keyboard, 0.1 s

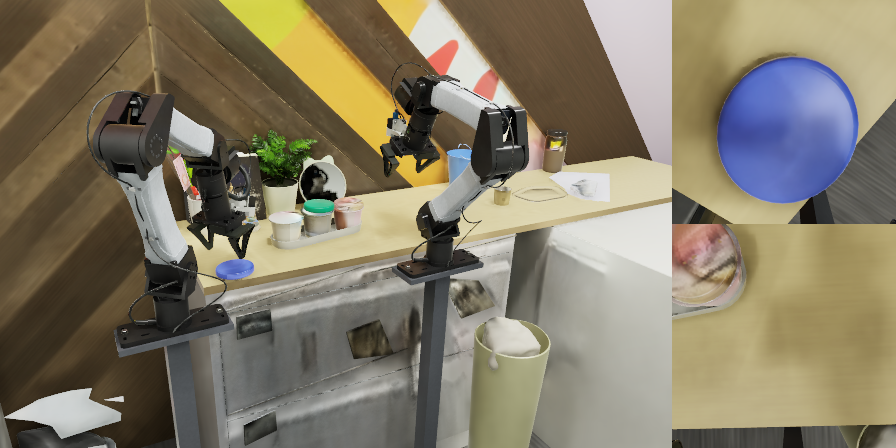R 171 361 1332, -19 89 42, 90 -1 43, 91. L -247 485 1116, 8 98 16, 87 1 -50, 91. Camera 555, 0 36 93, 100 0 0

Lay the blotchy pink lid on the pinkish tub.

L> f11 s1
